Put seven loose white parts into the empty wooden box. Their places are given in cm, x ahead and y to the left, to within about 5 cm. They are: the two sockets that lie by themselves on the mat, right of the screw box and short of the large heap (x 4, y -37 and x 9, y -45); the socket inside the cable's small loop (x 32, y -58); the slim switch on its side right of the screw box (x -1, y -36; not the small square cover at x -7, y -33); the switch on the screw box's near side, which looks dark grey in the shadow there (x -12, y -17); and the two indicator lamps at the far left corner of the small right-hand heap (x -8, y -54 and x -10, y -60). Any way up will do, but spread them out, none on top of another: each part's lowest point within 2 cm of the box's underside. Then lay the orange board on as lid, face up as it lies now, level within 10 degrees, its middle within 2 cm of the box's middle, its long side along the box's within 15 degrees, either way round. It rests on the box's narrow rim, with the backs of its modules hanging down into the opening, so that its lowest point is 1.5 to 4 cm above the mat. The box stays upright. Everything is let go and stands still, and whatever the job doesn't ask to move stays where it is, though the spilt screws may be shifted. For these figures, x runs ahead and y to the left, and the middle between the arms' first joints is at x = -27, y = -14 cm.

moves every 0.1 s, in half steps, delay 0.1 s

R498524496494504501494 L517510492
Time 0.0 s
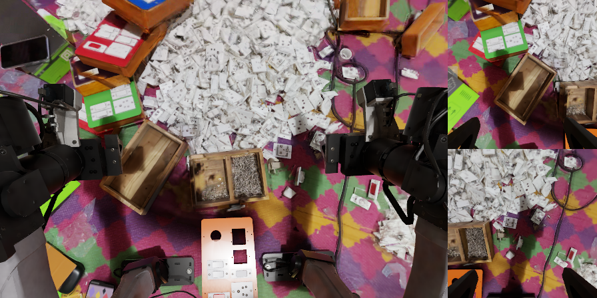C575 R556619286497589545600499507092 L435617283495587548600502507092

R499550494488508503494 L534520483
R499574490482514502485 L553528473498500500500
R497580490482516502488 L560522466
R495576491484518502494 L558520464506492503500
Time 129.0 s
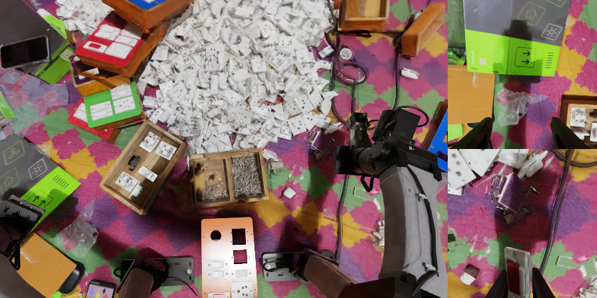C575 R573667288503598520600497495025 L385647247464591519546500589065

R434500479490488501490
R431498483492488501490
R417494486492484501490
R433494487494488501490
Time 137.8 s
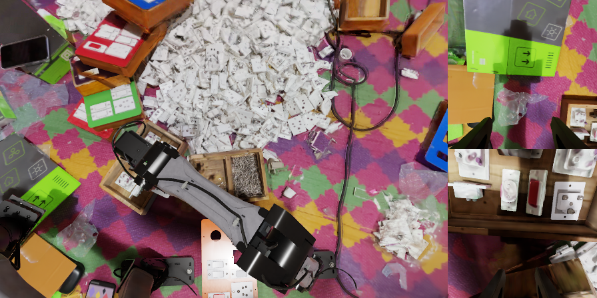C575 R460674275486599505539501592034 L385647247464591519546500589065

R545464454507484513500
R560474444503482510500
R545472456503484510500
R542474458505484511500
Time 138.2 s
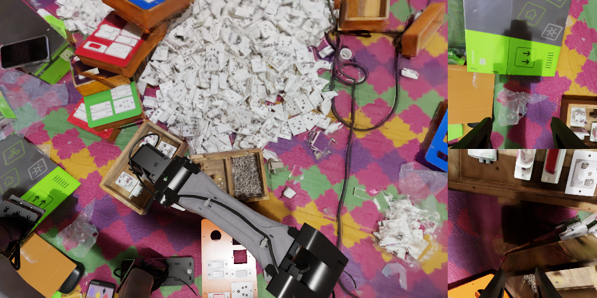C575 R469673267485599503532502595034 L385647247464591519546500589065

R547480454505484511500
R562488442503482508500
R549482455503484510500
R545482456505484513500
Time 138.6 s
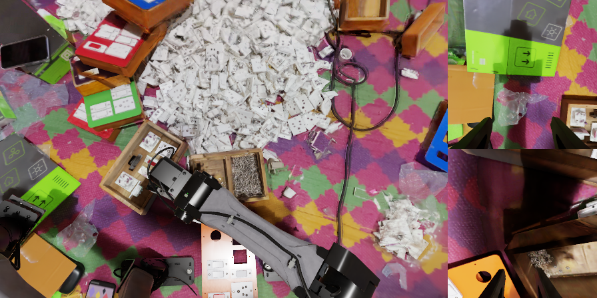C575 R478673260485599501525503597034 L385647247464591519546500589065

R549488453503484512500
R562494442501482508500
R549490455501484508500
R547490454503484508500
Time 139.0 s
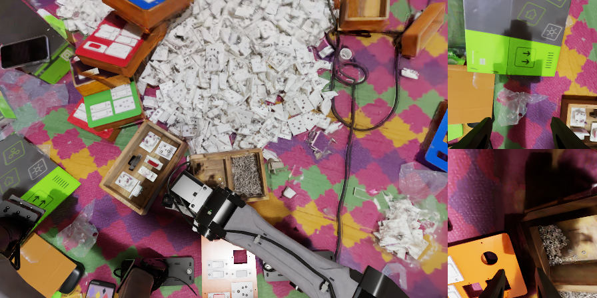C575 R487674252483599499518504598034 L385647247464591519546500589065

R555496449501482508500
R569502439499482506500
R553498449501484508500
R553500449499484506500
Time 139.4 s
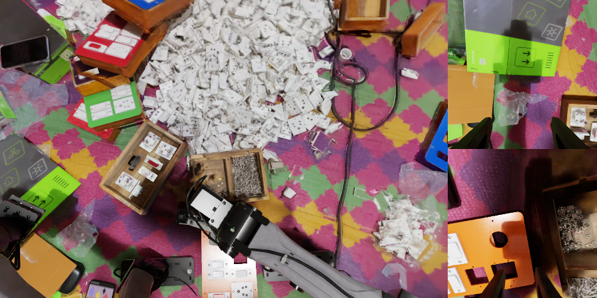C575 R495675246481598498510504599034 L385647247464591519546500589065

R556504447498484504500
R560506446498484504500
R558504448498486502500
R551504455496488500500
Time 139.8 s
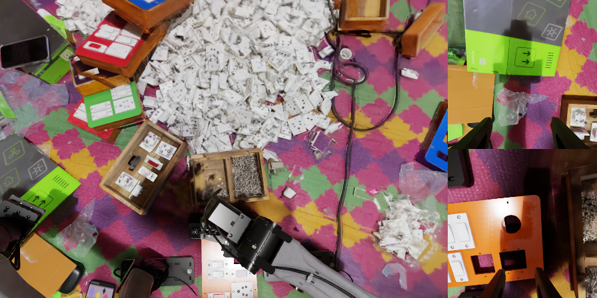C575 R501676240478598498503503600034 L385647247464591519546500589065

R544504460496490498500
R542506464494492497500
R540506466494492497500
R537506468496494498500
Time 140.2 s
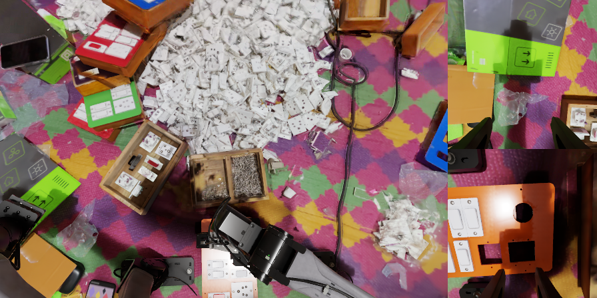C575 R505676236478597497498503600034 L385647247464591519546500589065

R535504469496494498500
R535504471496496498500
R535506471496496498500
R533506473494496497500
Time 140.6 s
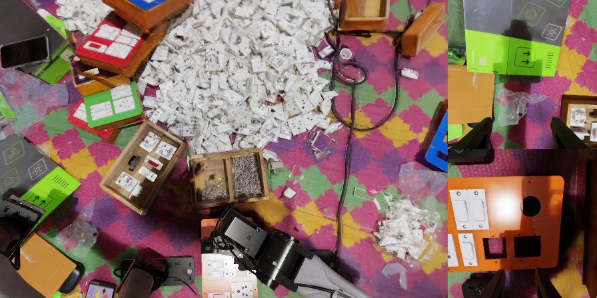C575 R508676234478597496496503600034 L385647247464591519546500589065

R528506477494496497500
R522504482
R520504484
R520504484
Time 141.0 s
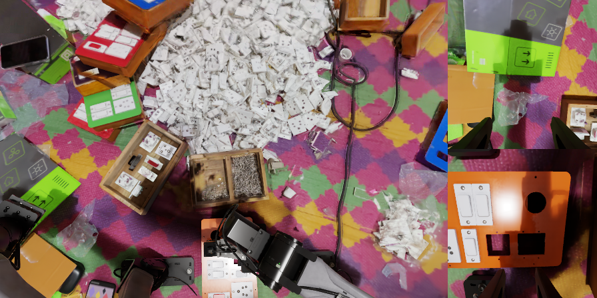C575 R509676233478597495494504600034 L385647247464591519546500589065

R520504484
R517502488
R511500493
R506500497
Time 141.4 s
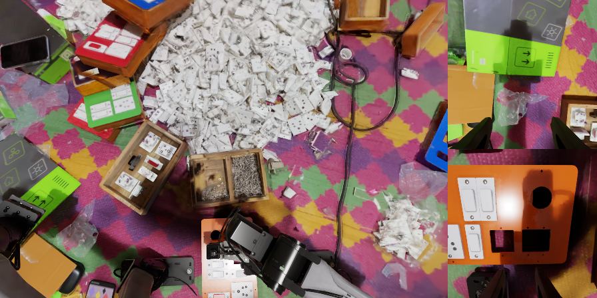C575 R511677231478597494494505600034 L385647247464591519546500589065

hold
hold
hold
hold
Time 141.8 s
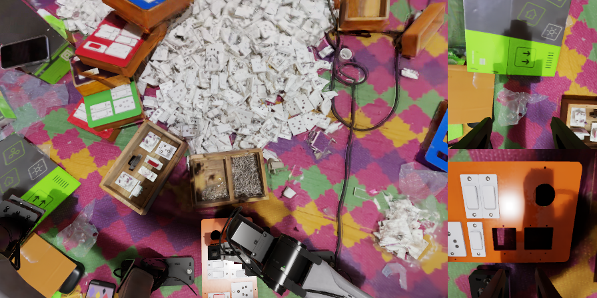C575 R512677230479598493494506600034 L385647247464591519546500589065

R496518500
R492538499
R486548501
R473546505505504507500
R467526511507504509500
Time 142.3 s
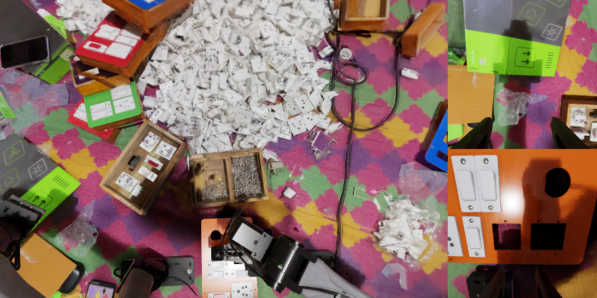C575 R514683228482598491493508599034 L385647247464591519546500589065

R466522515507506509500
R468522517505506509500
R475520514505506507500
R475520512506506505500
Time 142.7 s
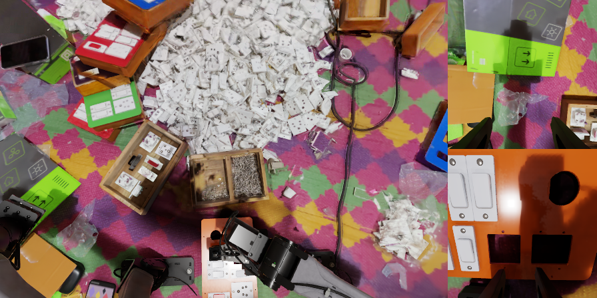C575 R513687228482598491492508599034 L385647247464591519546500589065

R473516511505506507500
R475520512506506505500
R478514514506506505500
R478514514506506505500
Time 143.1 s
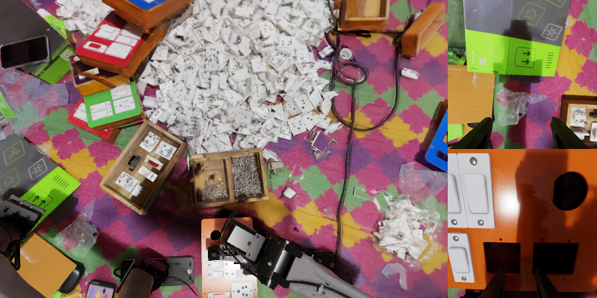C575 R512690228481598491492508599034 L385647247464591519546500589065

R478514514506506505500
R481520512506506505500
R481516510506506505500
R483510510504506502500
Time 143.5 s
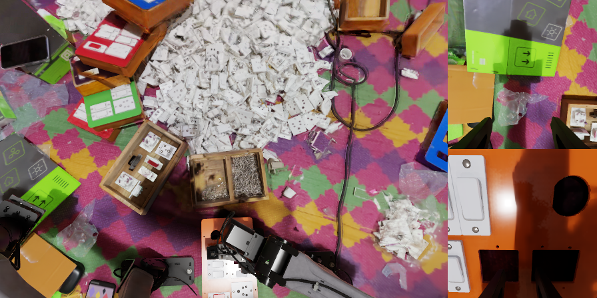C575 R511692228480598491492508599034 L385647247464591519546500589065

R485506511504506502500
R487504511504506502500
R487502511504506502500
R487502511504506502500
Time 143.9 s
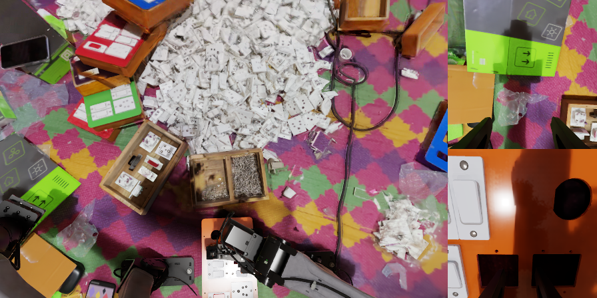C575 R510692228480598491492507599034 L385647247464591519546500589065

R489502509504504500500
R491502507
R493500507
R495498508
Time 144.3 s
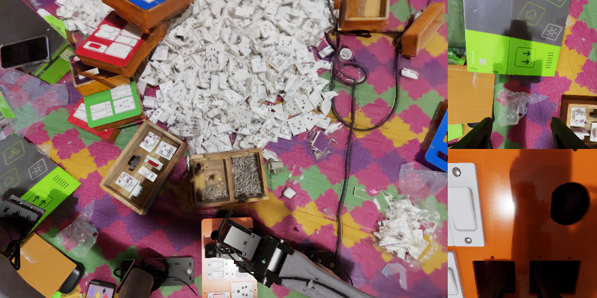C575 R509693228480598492494507600034 L385647247464591519546500589065

R498498504
hold
hold
hold
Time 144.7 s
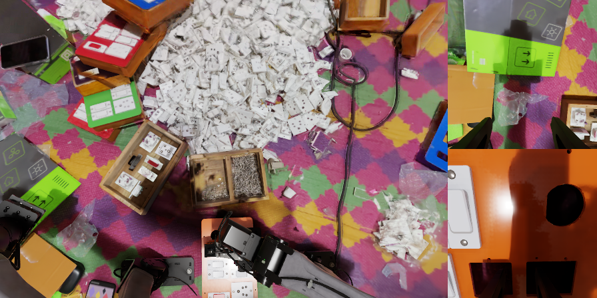C575 R509693229480598493495506600034 L385647247464591519546500589065

R500498500500500502467
R500498500500500502467
R500498500500500502488
R500498500500500502489
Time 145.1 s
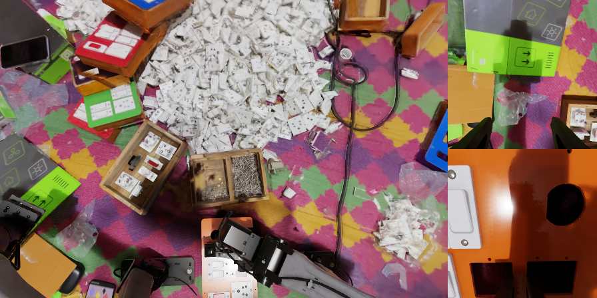C575 R509693229480598493495506600013 L385647247464591519546500589065

R500498500500500500489
hold
R500474500
R500448500
R496424502
R494410499
R503436494
R513466489494500495490
